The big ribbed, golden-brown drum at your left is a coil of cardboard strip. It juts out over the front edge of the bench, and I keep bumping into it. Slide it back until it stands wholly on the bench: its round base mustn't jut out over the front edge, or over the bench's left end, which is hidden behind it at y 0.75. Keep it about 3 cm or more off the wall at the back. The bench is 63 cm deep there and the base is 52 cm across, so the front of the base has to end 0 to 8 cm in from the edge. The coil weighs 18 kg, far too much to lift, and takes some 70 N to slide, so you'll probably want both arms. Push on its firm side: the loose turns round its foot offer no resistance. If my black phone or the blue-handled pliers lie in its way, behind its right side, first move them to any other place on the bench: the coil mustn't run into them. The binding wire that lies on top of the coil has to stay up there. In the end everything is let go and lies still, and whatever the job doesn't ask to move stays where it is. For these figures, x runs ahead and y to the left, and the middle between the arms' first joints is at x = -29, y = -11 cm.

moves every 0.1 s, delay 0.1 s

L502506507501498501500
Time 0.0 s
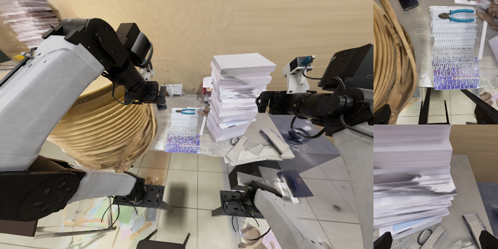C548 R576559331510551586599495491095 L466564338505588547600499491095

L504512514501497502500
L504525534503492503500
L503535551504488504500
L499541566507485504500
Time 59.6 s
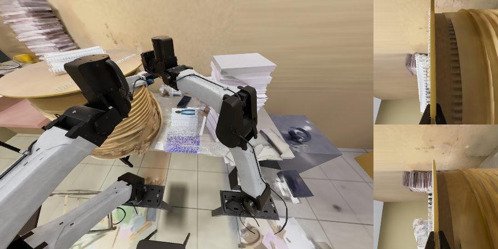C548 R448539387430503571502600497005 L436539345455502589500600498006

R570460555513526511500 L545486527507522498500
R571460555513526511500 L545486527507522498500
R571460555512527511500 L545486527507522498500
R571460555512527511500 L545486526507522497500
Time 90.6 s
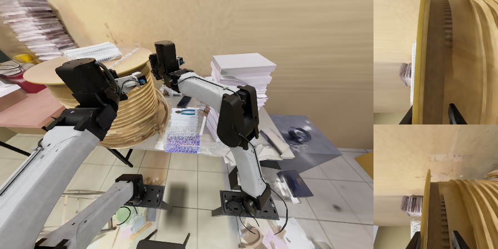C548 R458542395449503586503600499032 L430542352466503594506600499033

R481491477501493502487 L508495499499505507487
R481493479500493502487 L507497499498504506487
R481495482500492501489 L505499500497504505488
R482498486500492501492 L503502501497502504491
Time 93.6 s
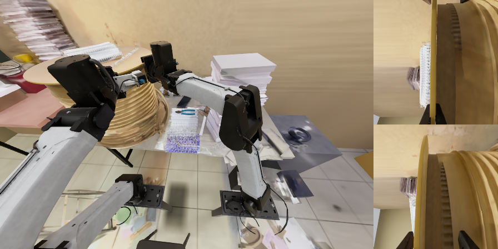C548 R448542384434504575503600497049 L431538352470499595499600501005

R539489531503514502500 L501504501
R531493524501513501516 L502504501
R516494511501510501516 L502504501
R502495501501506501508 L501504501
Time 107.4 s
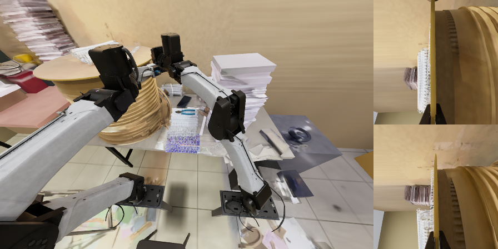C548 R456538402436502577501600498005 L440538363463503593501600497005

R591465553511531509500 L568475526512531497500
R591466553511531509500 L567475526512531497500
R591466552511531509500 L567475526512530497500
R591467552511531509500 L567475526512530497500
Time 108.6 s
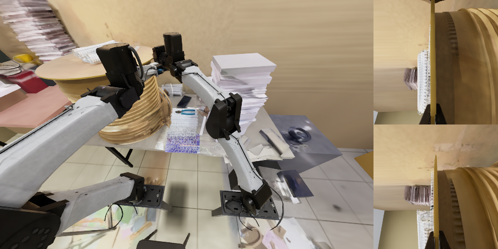C548 R457538405435502576501600498005 L442538366462503592501600497005

R537488525505511504500 L527490514506510499500
R523493516503505502500 L516494510504504500500
R513496509502501501500 L509497506503500500500
R503500503500497501500 L501500502501496501500
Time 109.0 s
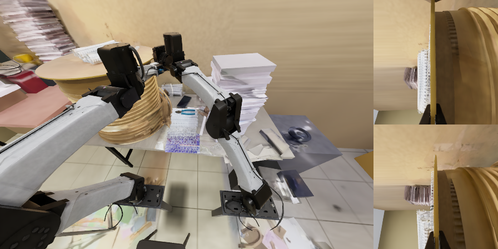C548 R457538405435502576501600498005 L442538366461503592501600497005

R504499503 L501500502501497501500
R505499504 L502501504
R505499505 L503503506
R506499505 L503504506
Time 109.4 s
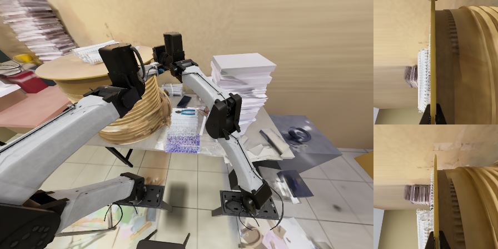C548 R457538405434502575501600498005 L442538366460503591501600497005

R506499505 L503503505
R506499505 L503503505
R506499505 L502501504
R506499505 L502500503
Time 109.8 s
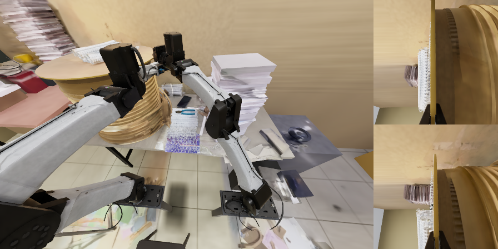C548 R457538405434503575501600498005 L442538366458502591500600498005

R506499505 L502499502
R506499505 L502499502
R505499505 L502499502
R506499505 L502499502
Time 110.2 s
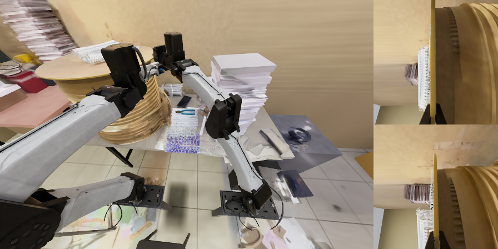C548 R457538405434503575501600498005 L442538366457502590500600498005

R505499504 L502499502
R505499504 L502499502
R504499504 L502499502
R504500504 L502499502
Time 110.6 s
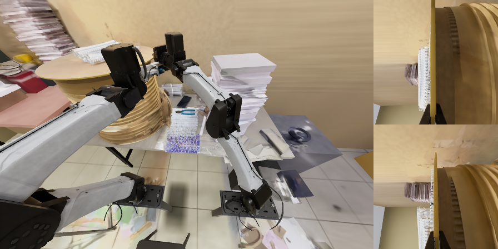C548 R457538405432502574501600498005 L442538366457502590500600498005

R504499503 L502499502
R504500503 L502500502
R504500503 L502499502
R504500503 L502499502
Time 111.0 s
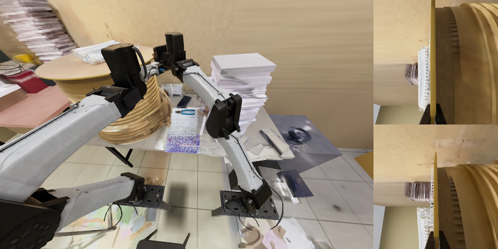C548 R457538405432502573501600498005 L442538366457502590500600498005

R504499503 L502499502
R504500503 L502500502
R504500503500503500500 L502499502
R505501501500503500518 L501502501501501500519
R505503499500503500518 L501504500501501500519
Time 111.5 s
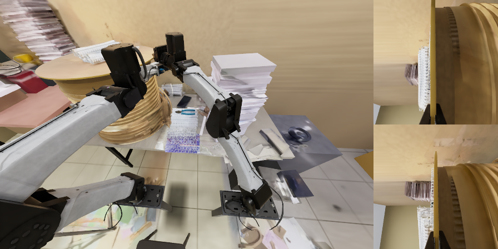C548 R457539406431501573500600499008 L443539366458502591500600497008

R505502497499503500531 L499503498501500499531
R502495489497501499520 L495500495501499499519
R501491487496501499528 L494496494502499499528
R501486484497500500519 L493491493504498498519
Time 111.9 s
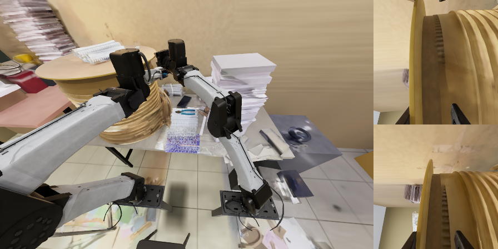C548 R458543409433499575500600502046 L445543368460506592498600493046

R499486480497501500515 L490487490506498497515
R497485475497502500506 L486483487507499497505
R496478469498504501500 L483482484508501496500
R496475466499505501500 L481480482508503496500
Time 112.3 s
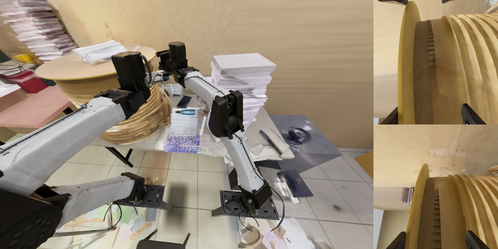C548 R460546410436501577501600500064 L446546368463508593497599490065

R491475463499505501500 L479481482508503497500
R490475463500505501500 L480481483508504497500
R492476466500505501494 L483481485508504497494
R494478469499505501494 L485480486508504497494
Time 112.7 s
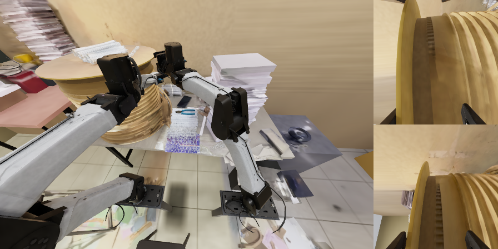C548 R459545404441501580502600500064 L442546365469508595498600491064

R497478474499503502487 L488482489507502498487
R498479478499502501487 L491483491507500498487
R498480480499500501487 L491485492506498498487
R497483480498499500487 L491488493505497498487
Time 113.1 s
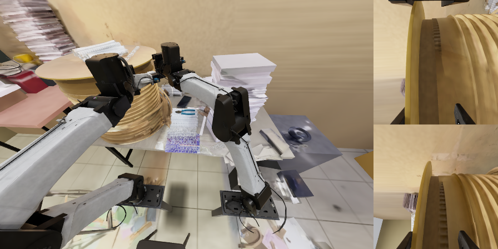C548 R458543403444499583501600502047 L441543364474505596499600494047

R496485480497499500487 L491490493504497499487
R495487480496499499487 L490492493503497499487
R495491482496498499487 L490495494502496499487
R496495487496498499487 L492497496501496499487
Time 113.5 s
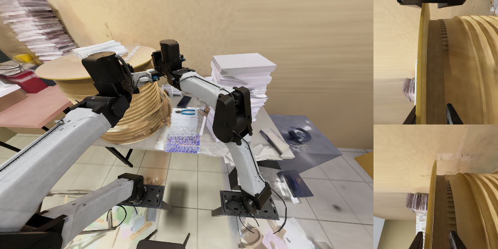C548 R458540400445498583500600503027 L440541363475502597499600497028

R499501495496499499487 L493500497500496499487
R500508501496500499489 L494502499499497499488
R500508503497500500491 L494504499498497499491
R500504502499500500493 L494506499497497500493
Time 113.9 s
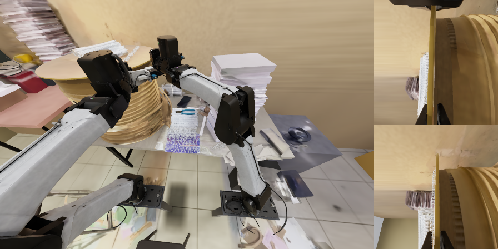C548 R457538397443500582501600500008 L440539362475499597500600501009

R500503502500500500495 L494508499496497500495
R500503502500500499495 L495508500496497500495
R500503502500500499495 L495508499497497499500
R499503502500500499504 L495508499497497499500
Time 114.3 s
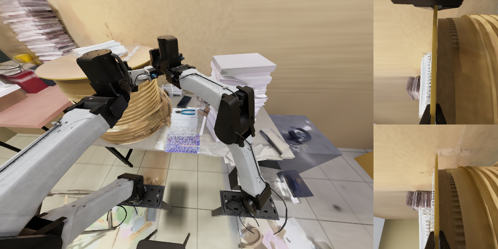C548 R457538397443500582500600499005 L440538362475499597499600501006

R499503502 L494508499497497499504
R499503502 L494508499497497499500
R499503502 L494508499497497499500
R498502501 L495508500497497499500
R498502501 L495508500497497499500
R499502501 L495508499497497499500
R499502501 L494508499497497499500
R499502501 L494508499497497499500
R499502501 L494508500497497499500
R499502501 L494508499497497499500
R499502501 L495508499497497499500
R499502501 L495508499497497499500
R499502501 L494508499497497499500
R516492509503506502500 L507500504500504500500
R533483517505512504500 L520493508503512500500
R544476522507516506500 L527489510504516500500
R555470528509520508500 L534486512506519500500
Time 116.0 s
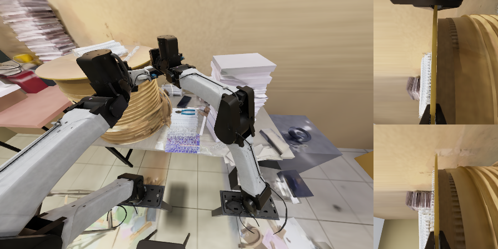C548 R457538397443501582500600499005 L440538362475499597499600501006

R563466531510522509500 L539482513507522500500
R571462534511525510500 L543478513509524500500
R573461535512526510500 L543475511510524499500
R576460536512527511500 L545473511511525499500
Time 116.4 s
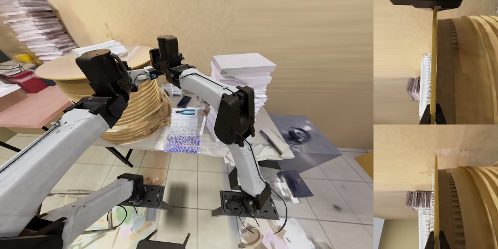C548 R457538397443501582500600499005 L440538362476499597499600501006

R576460537512526511500 L546473512511524499500
R576460538512526510500 L546473513511524499500
R576460539512526510500 L547473514511524499500
R577460540512526510500 L548473515511524499500
R577460541512526510500 L549473516511524499500
R578460542512526510500 L549474517511523499500
R578460543512525510500 L550473518511523499500
R578460544512525510500 L551474519511523499500
R579460545513525511500 L551473520511523499500
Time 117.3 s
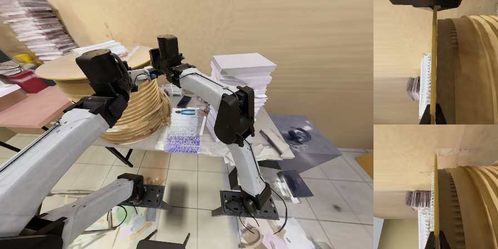C548 R457538397443502582501600498005 L440538362475499597499600501006

R579460546513526511500 L552474520511523499500
R579461547513526511500 L553474521511523499500
R580461547513526511500 L554474522511524499500
R580461547514526511500 L554474522512524499500
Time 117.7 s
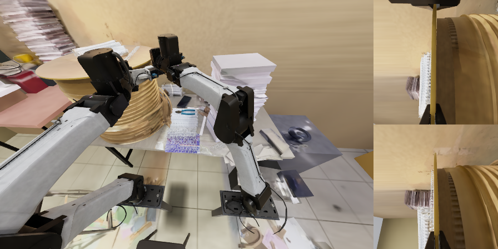C548 R457538398442502581501600498005 L440538363474500597499600500005

R580461547513526511500 L554474522512524499500
R580461548513526511500 L555474523512524499500
R581461549513526511500 L555474524512524499500
R581462549514527511500 L555474523512525499500
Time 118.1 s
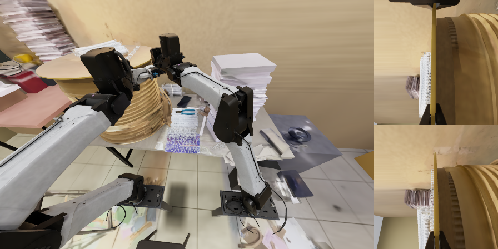C548 R457538399441502581501600498005 L441538364473500596499600500005

R581462548513527511500 L555474523512525499500
R581462549513528511500 L555474523512525499500
R581462550513528511500 L556474524512525499500
R582463550513528511500 L556474524512525499500
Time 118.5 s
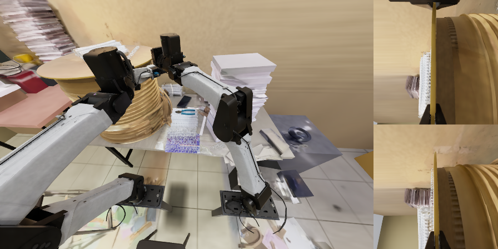C548 R458538399440503580501600498005 L441538364472500596499600500005

R582463549513528511500 L556474523512525499500
R582463549513528511500 L556474523512525499500
R582463549513528511500 L557474523512525499500
R582463550513528511500 L557474524512525499500
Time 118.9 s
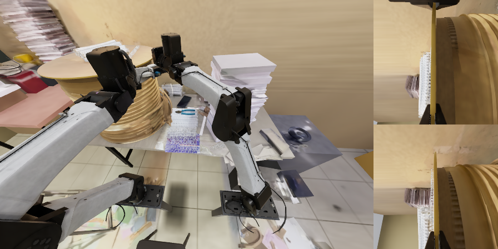C548 R458538401439502579501600498005 L442538365471501596499600499005

R582464550513528511500 L557474524513526499500
R583464550513529511500 L557474524513526499500
R583464550513529511500 L558474524513526499500
R566471542511523509500 L546480521510520499500
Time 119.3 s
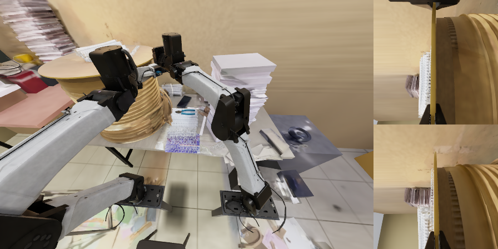C548 R458538402438502579501600498005 L442538366470500595499600499005

R549478534508517507500 L534485517508514499500
R535484526506513505500 L525490513506510500500
R523491519504508504500 L515495510504505500500
R514495513503505503500 L509498508503502500500
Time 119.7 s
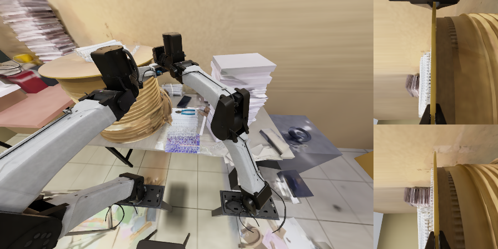C548 R458538402438503578502600497005 L443538367469500595499600499005

R505499508502501502500 L503501505501498501500
R506499508502502502500 L503501505
R507499509502502502500 L504502506
R507499509502502502500 L505504508
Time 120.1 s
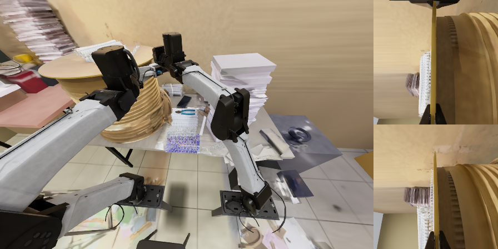C548 R458538402438503578502600497005 L443538367468500595499600500005

R507499509502502502500 L505505508
R507498509502502502500 L505505508
R507499509502502502500 L504502506
R507499509502502502500 L504501505
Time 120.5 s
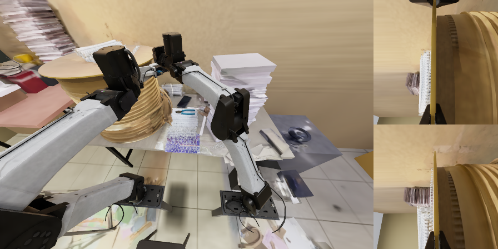C548 R458538402438503578502600497005 L443538367467500594499600500005

R507498509502502502500 L504501505
R507499509502502502500 L504501505
R507499509502502502500 L505501505
R507499509502502502500 L505501505
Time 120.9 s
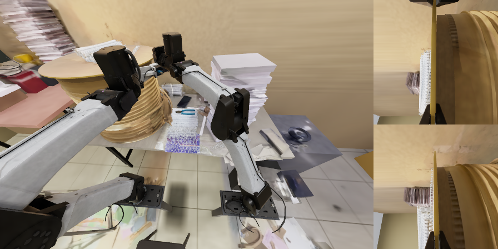C548 R458538402438503578502600497005 L442538367467500594499600500005

R507499509502502502500 L505501505
R507499509502502502500 L504501505
R507499509502502502500 L504501505
R507499509502502502500 L505501505
R506499507502502502523 L504501504501503500524
R506499504502502502523 L503502503501503500524
R506499503501502503540 L503500501502503500540
R504498500500501503528 L504495498502503500527
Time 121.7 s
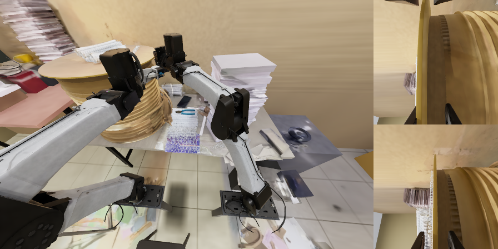C548 R459539403438503579503600499033 L443542368466503594498600497034

R508493498501501504520 L507490495504503500520
R511489497501501504507 L510483492506503499507
R517488495501501504500 L513482488507503499500
R524478492502501505500 L516481484507503499500
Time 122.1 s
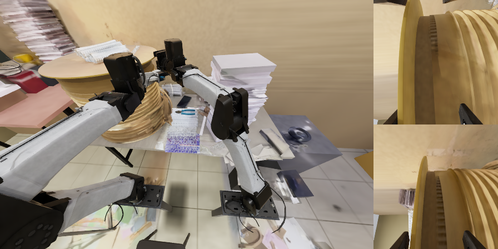C548 R459545405439505579505600497059 L443545368466506594497600493060

R530474490502501506500 L518480480507503498500
R533474490502501506500 L518480478507503498500
R534464480502502503500 L517483475505502495500
R532452470502503501500 L515485471504501492500
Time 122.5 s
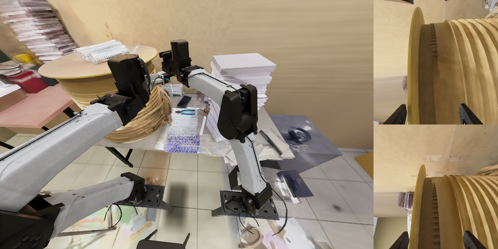C548 R467546405441507580505600496060 L449545364468505595496600493060

R531435450505504498500 L510490472502500484500
R532427435506505495500 L504494475500500478500
R537440426508503493500 L500497479498498471500
R541457424508501492500 L501496481497497466500
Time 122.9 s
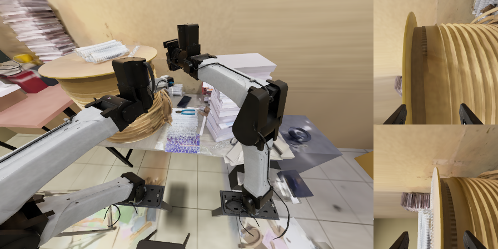C548 R476531393443506582511599500060 L453548357468514594505599487060

R542482427506501490500 L504498482495496463500
R538494430505501489500 L506504484493495462500
R534502429503501488500 L509511485490494460500
R532505425502501488500 L512515484488494458500
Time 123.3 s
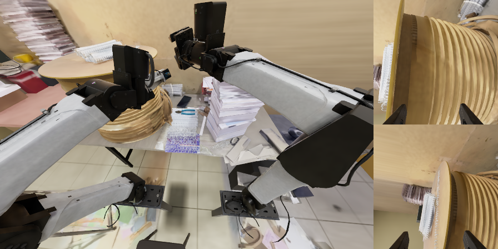C548 R488525371443507582523597507060 L453551353468532589535592480060

R537507426503502487500 L514514481487491456500
R543511429503503487500 L516514479485489454500
R549517438503505487500 L518514478484487454500
R551522445503506486500 L518515476482485454500
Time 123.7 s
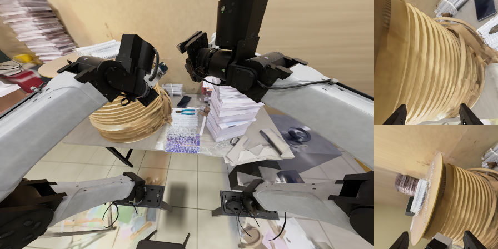C548 R498526347444511582536592512060 L456557349474556579567569472060

R551526452503507486500 L520514475481483455500
R550528456503508487500 L522512474480482455500
R546527463503509488500 L524509475481482458500
R543525469503509490500 L524506476482483462500
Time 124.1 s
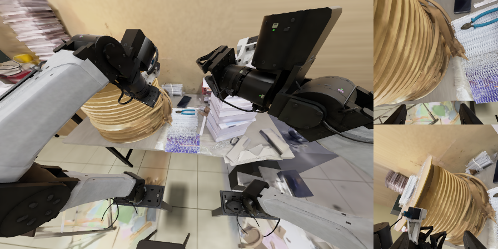C548 R511530333449513585548586515060 L459563344484576563589539475060

R533521478502508493500 L522501481487487469500
R525518485501506495500 L519497486492491475500
R516512492500505498500 L514492491497495483500
R509511497498504499500 L512489496501498488500
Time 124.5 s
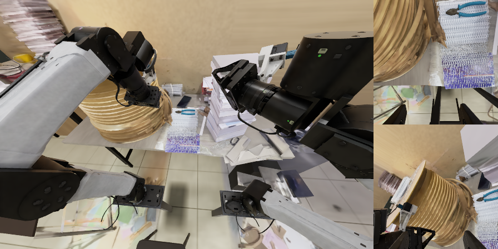C548 R523534323455512589557580518060 L463568338498589545599508487060

R506509499498503501500 L510487499503499491500
R506507498498503502500 L508486501504500492500
R506506498498502502500 L508486502505501493500
R505506498498502502500 L507486503505501493500
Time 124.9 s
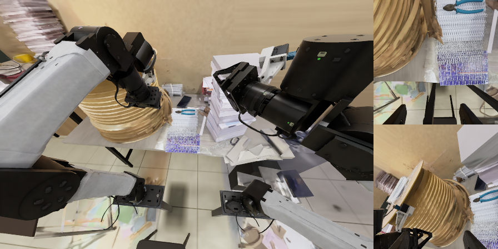C548 R523535323457513589559579517060 L464568336501590543599504489060

R505505498498502502500 L506487503505501495500
R503502498499501503500 L504490503504500496500
R502500499 L503493502503500497500
L501495501503500498500
